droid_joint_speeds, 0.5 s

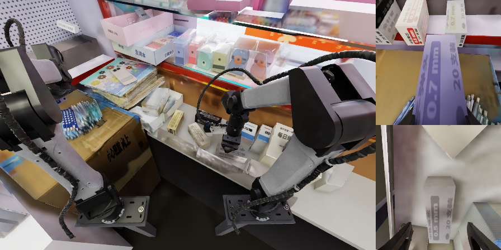R joints 11 95 49 -45 0 -61, 247 -182 83, -1 0 -100, 95 -31 -1, 70. L joints 28 102 75 -18 -29 -21, 380 530 242, 32 72 -61, 90 -44 -6, 42. Camera -104 5 624, 65 -2 -76, -2 -100 1

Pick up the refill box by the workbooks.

[0.00, 0.00, 0.00, 0.00, 0.00, 0.00, 0.25, 0.01, 0.00, 0.00, 0.01, 0.02, 0.00, 0.69]
